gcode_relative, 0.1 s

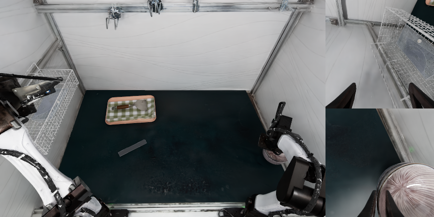R 295 -464 89, 35 -30 -89, -44 -89 13, 15. L 282 503 487, 87 29 -41, -36 -20 -91, 79. Camera -129 61 886, 64 -1 -77, -1 -100 0

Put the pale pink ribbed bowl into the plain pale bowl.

T1 G91 G1 X-3.3 Y3.1 Z7.2 A0.0 B0.0 C0.0 S14.4
T2 G91 G1 X0.0 Y0.0 Z0.0 A0.0 B0.0 C0.0 S80.1
